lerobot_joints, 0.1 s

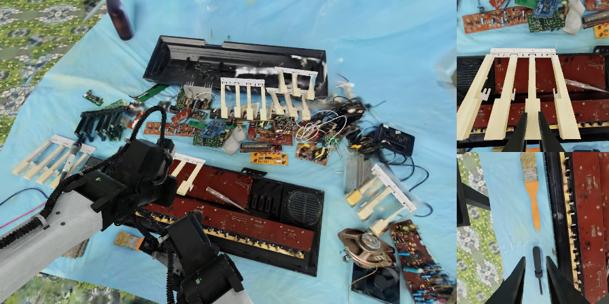R joints 49 92 60 -39 -12 -33, 202 52 82, 6 38 -92, 99 -12 2, 31. L joints -13 89 59 -33 -5 -12, 361 162 99, 46 -2 -89, -1 -100 2, 15. Camera 183 -49 682, 47 13 -87, 26 -97 0
{"right_j1.pos": 48.8, "right_j2.pos": 91.6, "right_j3.pos": 60.0, "right_j4.pos": -39.1, "right_j5.pos": -11.7, "right_j6.pos": -32.7, "right_grip.pos": 33, "left_j1.pos": -13.0, "left_j2.pos": 89.2, "left_j3.pos": 59.3, "left_j4.pos": -33.1, "left_j5.pos": -4.8, "left_j6.pos": -11.7, "left_grip.pos": 16}

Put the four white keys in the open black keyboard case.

{"right_j1.pos": 46.2, "right_j2.pos": 84.0, "right_j3.pos": 58.1, "right_j4.pos": -46.0, "right_j5.pos": -11.3, "right_j6.pos": -30.9, "right_grip.pos": 34, "left_j1.pos": -14.7, "left_j2.pos": 85.3, "left_j3.pos": 55.2, "left_j4.pos": -30.1, "left_j5.pos": -7.9, "left_j6.pos": -14.8, "left_grip.pos": 0}
